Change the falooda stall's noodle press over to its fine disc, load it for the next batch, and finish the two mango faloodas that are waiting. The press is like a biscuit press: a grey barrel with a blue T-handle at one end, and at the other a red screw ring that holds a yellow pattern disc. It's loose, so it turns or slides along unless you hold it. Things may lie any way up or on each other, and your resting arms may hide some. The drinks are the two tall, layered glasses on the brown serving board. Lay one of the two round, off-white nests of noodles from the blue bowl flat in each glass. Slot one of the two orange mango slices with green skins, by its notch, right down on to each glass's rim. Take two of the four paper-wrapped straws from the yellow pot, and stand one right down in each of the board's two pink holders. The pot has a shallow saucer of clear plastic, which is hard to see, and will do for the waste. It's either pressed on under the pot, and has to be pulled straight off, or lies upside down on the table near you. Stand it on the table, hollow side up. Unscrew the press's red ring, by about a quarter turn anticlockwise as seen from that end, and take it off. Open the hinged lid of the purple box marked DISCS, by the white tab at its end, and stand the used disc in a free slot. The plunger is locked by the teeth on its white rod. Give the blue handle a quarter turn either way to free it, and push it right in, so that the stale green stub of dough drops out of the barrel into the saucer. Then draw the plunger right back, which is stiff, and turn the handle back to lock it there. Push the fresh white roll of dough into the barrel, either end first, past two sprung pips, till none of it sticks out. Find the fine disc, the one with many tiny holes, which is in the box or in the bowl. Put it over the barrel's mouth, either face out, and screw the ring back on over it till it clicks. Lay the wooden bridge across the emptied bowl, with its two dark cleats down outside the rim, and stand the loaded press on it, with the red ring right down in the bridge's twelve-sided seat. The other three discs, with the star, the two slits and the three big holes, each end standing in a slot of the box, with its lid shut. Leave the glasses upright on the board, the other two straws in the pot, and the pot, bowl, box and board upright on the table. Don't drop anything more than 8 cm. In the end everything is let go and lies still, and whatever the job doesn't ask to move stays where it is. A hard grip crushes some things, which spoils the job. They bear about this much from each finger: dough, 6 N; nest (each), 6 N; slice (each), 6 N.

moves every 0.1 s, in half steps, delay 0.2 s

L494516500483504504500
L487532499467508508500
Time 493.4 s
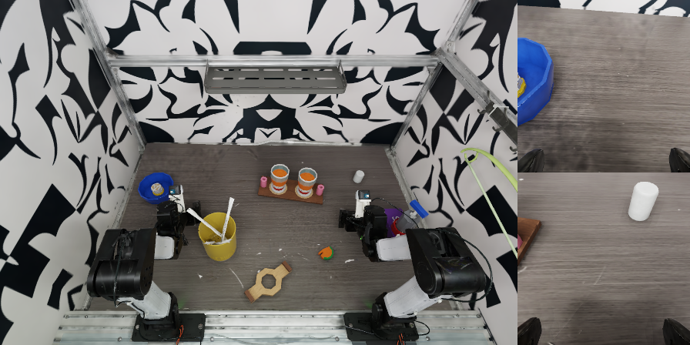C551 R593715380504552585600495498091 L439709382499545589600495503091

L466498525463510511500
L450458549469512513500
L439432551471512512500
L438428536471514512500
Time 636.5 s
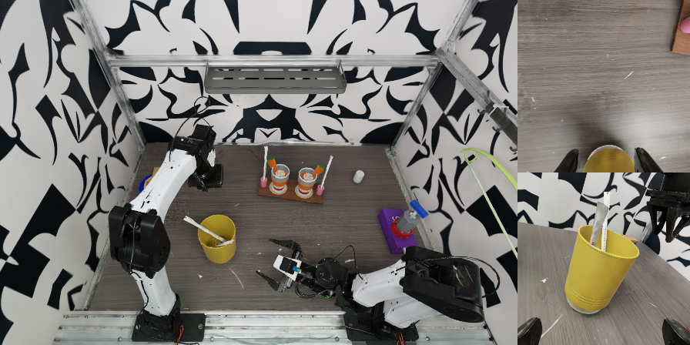C551 R509687323410507543538466586089 L470681377511596524599489499037

L547450362490494515500
L539466365489496517500
L517500384487496521500
L496530397483496526500
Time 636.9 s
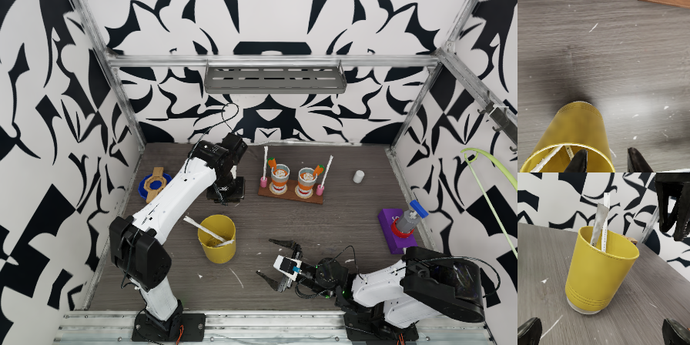C551 R509687323410506543539466586089 L486674359509598517600491495030

L479538423485494526500
R500504500 L474526442491494522500
L476504464498494516500
L476492475501496513500
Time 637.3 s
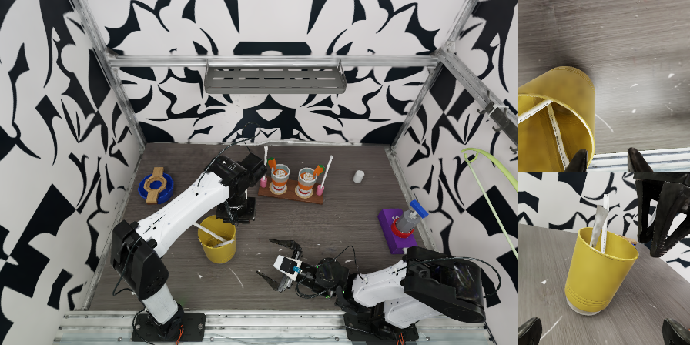C551 R509687323410506543539466586089 L491680345502600508600499493030

L476484484503496510500
L474484483503496510500
L476484484503496510500
L476484484503496510500
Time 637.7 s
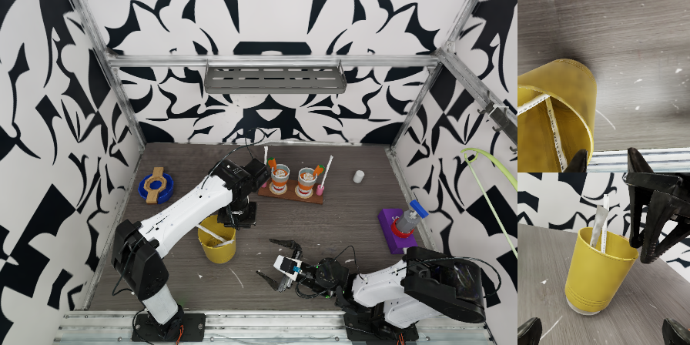C551 R509687323410506543539466586089 L491681343499600507600501493030

L478486485503498508500
L483488489
L490494494
L496502499
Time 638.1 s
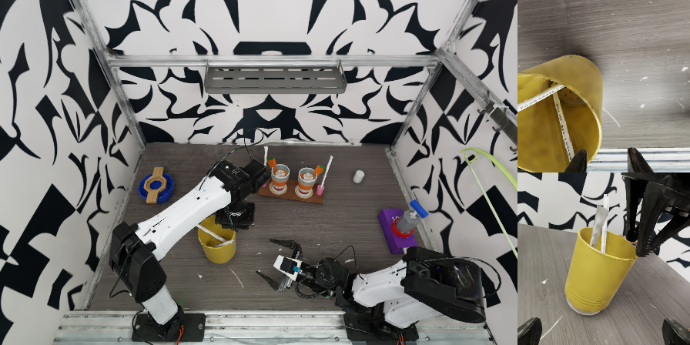C551 R509687323410506543539466586089 L488680341496600508600504495030

L500506500
L502506501
L502504501
L504504501
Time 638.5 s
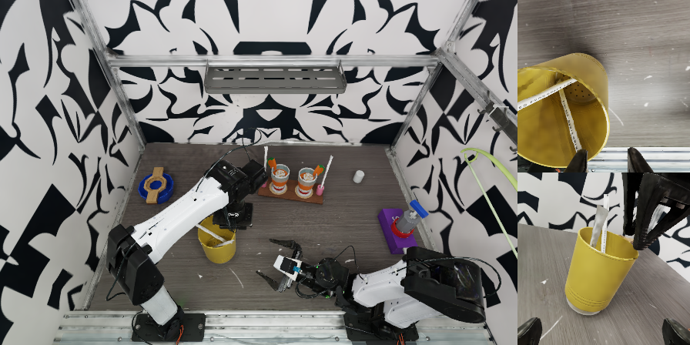C551 R509687323410506543539466586089 L487679341495600509600505495030

L504502501
L504502501
L504502501
L504502501
L504502501
L503502503
L503502503
L503502503
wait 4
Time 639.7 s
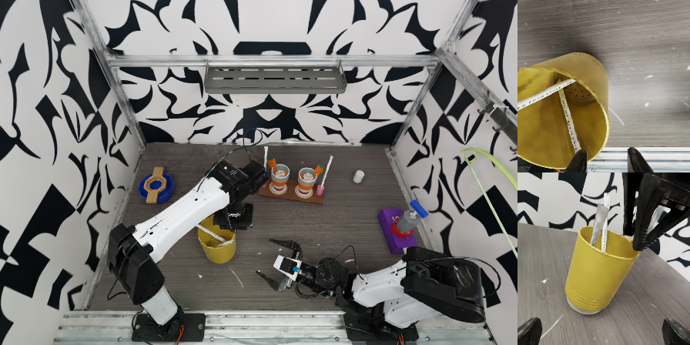C551 R509687323410506543539466586089 L487679341495600508600506495030

hold
L503520510501496496500
L505540519505492493500
L501560513504492495500
L496562509501492496500
L496546505501494496500
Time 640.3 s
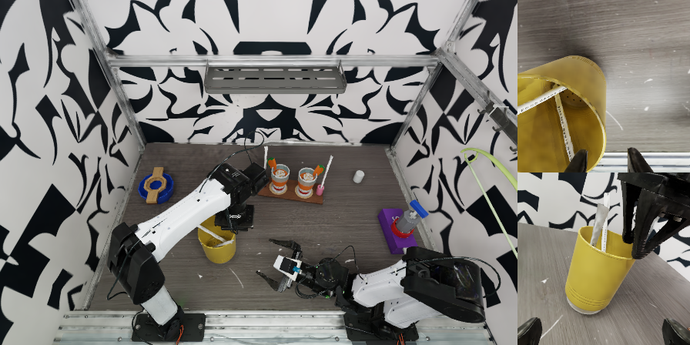C551 R509687323410507543539466586089 L488684341495600508600506495030

L494534504501494496500
L497516503502494494500
L497506501501494496500
L499496502502496494500
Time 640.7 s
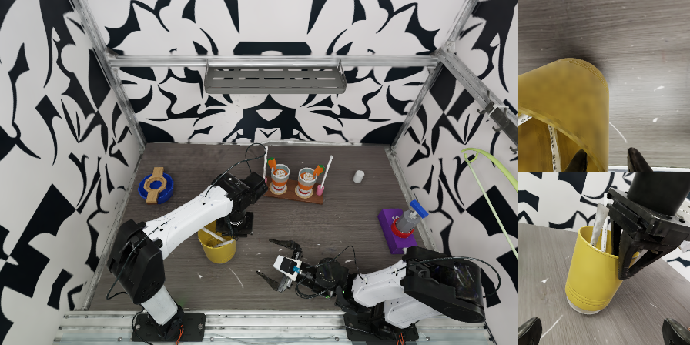C551 R509687323410507543539466586089 L487692341493600507600507496030

L498496499501496496500
L496496499
L494496498
L494496498
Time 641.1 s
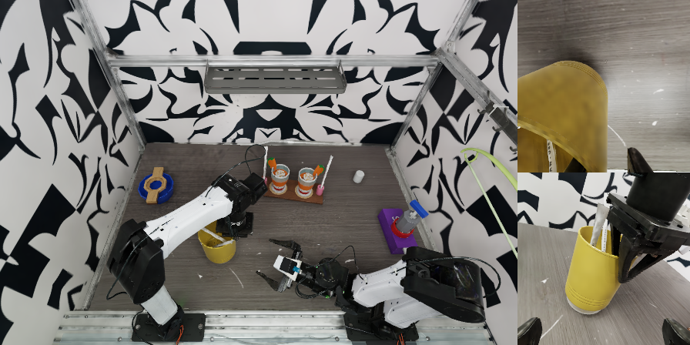C551 R509687323410507543539466586089 L487693342494600507600506497030

L496494499
L499494497
L499496497
hold
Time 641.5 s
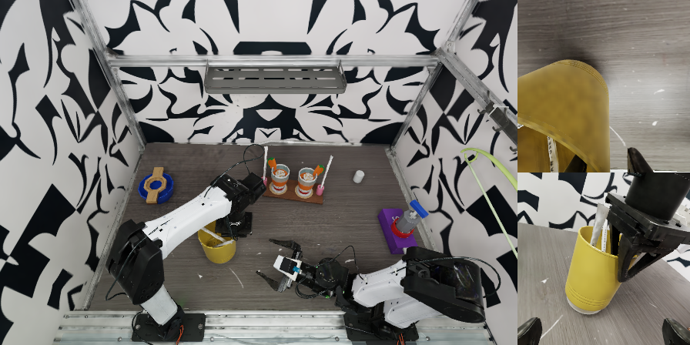C551 R509687323410507543539466586089 L487693342495600507600505498030

hold
hold
hold
L500500500500500500470
L500500500500500500470
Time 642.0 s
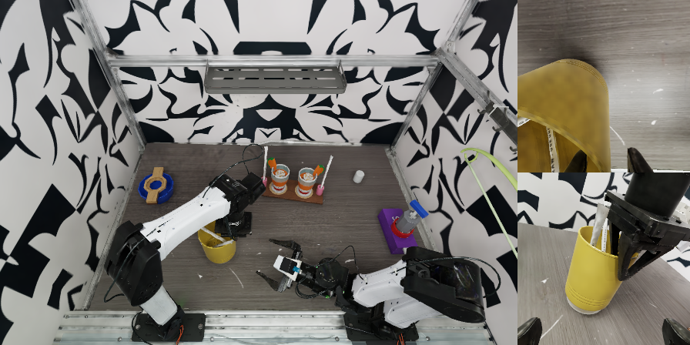C551 R509687323410507543539466586089 L486693342495600508600505498030

L500500500500500500490
hold
hold
hold
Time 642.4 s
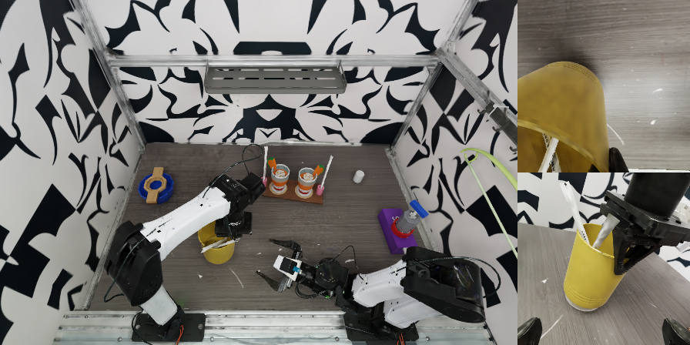C551 R509687323410507543539466586089 L487693342495600507600505499004

hold
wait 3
R478498511 L496480494497502503496
R456496523 L492462488494502504496
R435492532 L500440489498504495496
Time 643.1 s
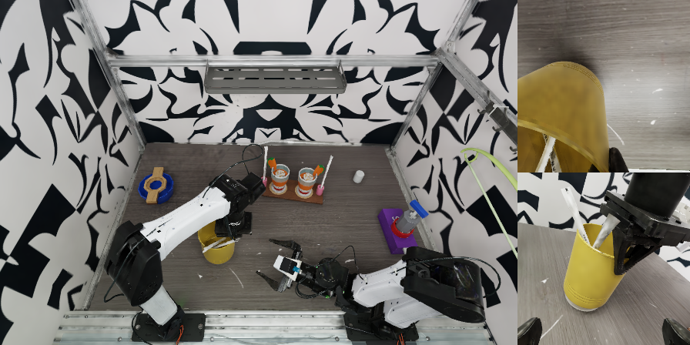C551 R509688323410507543538466586089 L486693341495600507600505499004

R427486535504500506500 L507426492503504486496
R441488528504500506500 L504416480509506473496
R455490521504500506500 L496404468513506462496
R473478513503500508500 L492396460515508457496
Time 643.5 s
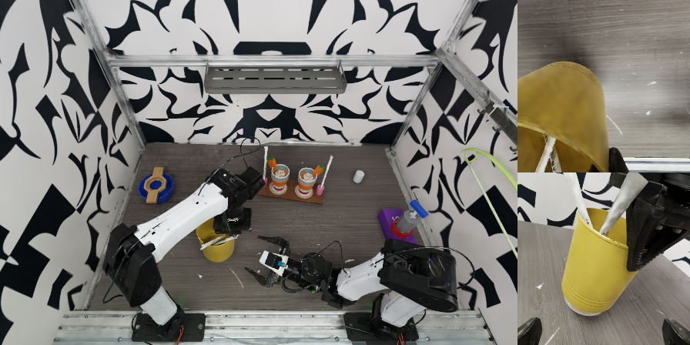C551 R500690327410510543538466586089 L487685341498600508600502498004

R484474509503500508500 L493396458517510453496
R491474507503500508500 L495408464515510457496
R493478506503500508500 L497414469516508459496
R493478506503500508500 L500428478516508465496
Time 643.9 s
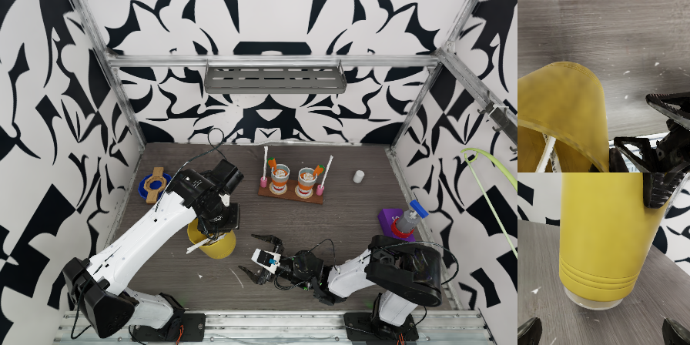C551 R496691329410510543537466586089 L484669335520596518598481497004

R493478506503500508500 L503436486514506471496
R494480504503500508500 L510456497510506480496
R497486503 L514472503507506488496
R499492504 L515482506506508491496
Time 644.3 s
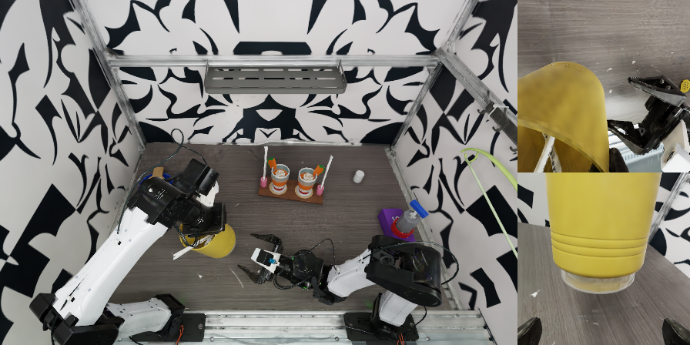C551 R495689329410508543538466586089 L481660331533591524594467495004

L515484506506506491496
L514484508506506491496
L514484508506504491496
L511484509505504493496
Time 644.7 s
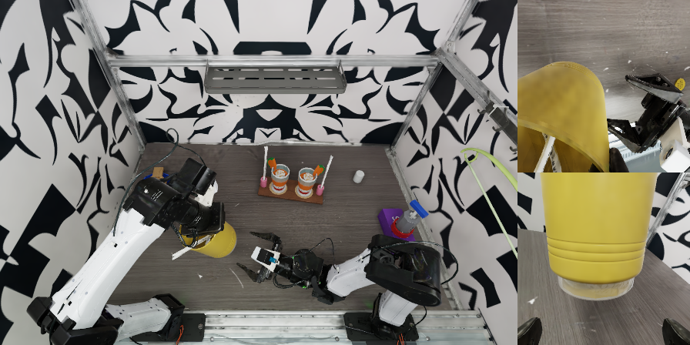C551 R495688329410506543539466586089 L481659330535590524594465494004

L511486509507502494496
L508492507504502495496
L506498507
L503500503
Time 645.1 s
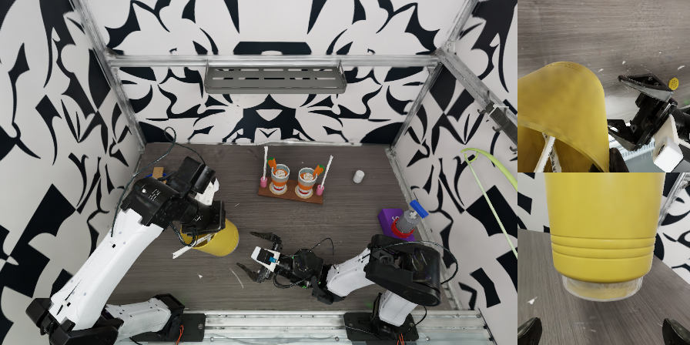C551 R495688329410506543539466586089 L482657331538589525593463492004

hold
hold
hold
hold
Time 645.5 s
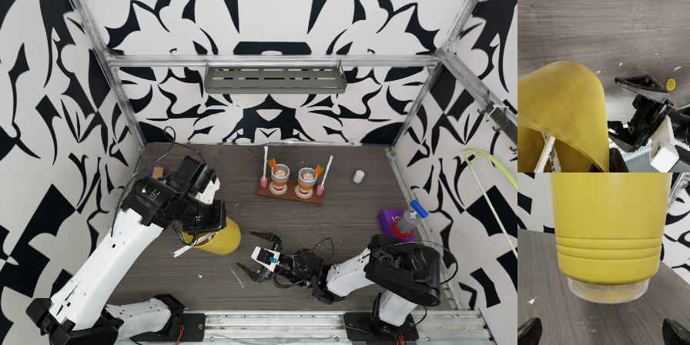C551 R495688329410506543539466586089 L483657331539588526592462491004

hold
hold
hold
hold
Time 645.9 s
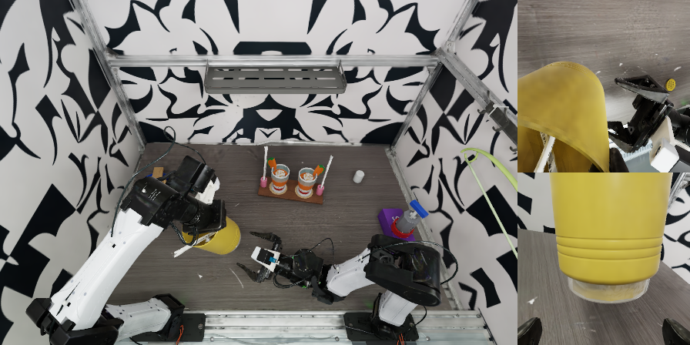C551 R495688329410506543539466586089 L483657331539588526592462491004

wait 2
R489500506
R477498514500498504500
R468500521
R466502525
R474496517
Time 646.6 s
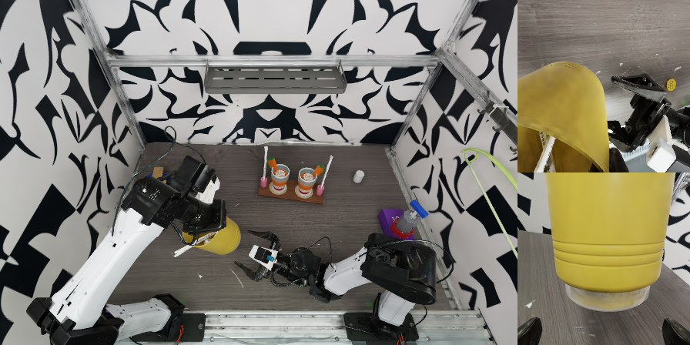C551 R493688331410506543539466586089 L483657331539588526592462491004

R478492513
R482496508
R482500508
R482500508
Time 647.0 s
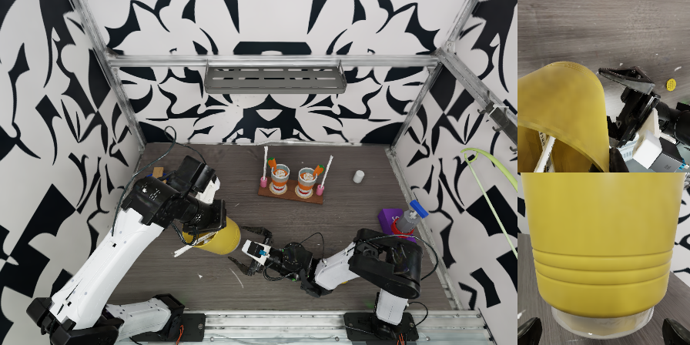C551 R488688334410504543539466586089 L483657331539588526592462491004

R482502508
R482504508
R482508508
R482510508
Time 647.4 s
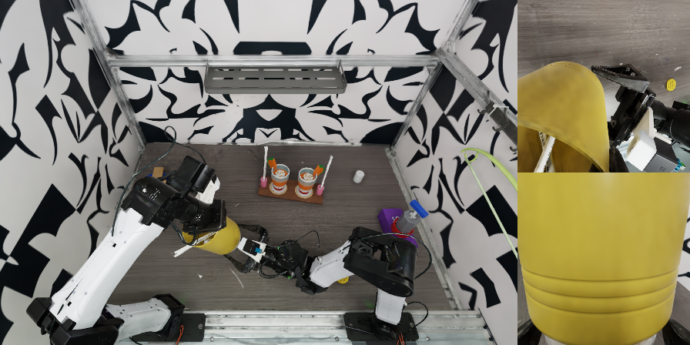C551 R485687336409502542539466585089 L483657331539588526592462491004

R482508508
R487506506
R493504501
R496502500
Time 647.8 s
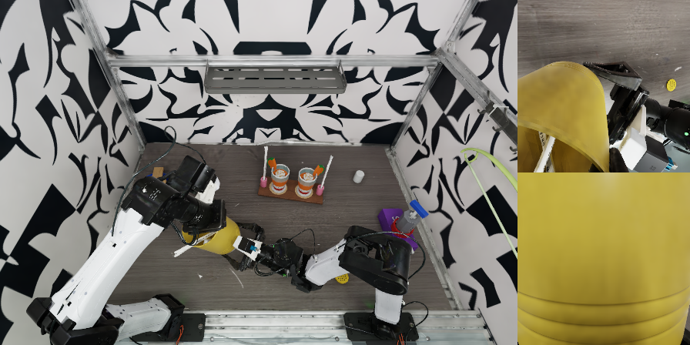C551 R482688337410503543539466586089 L483657331539589526592462491004

hold
hold
hold
hold
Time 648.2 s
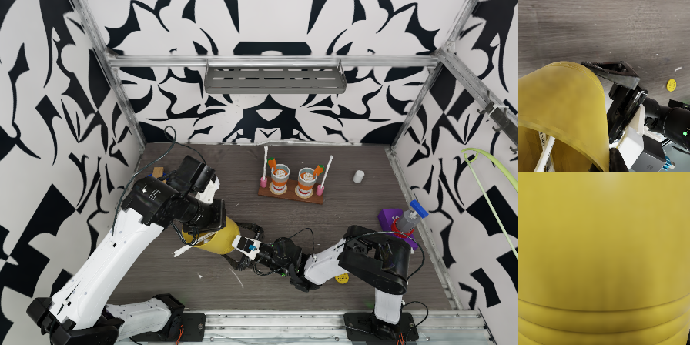C551 R482688337410504543539466586090 L483657331539589526592462491004

hold
hold
hold
R495500496499500502500
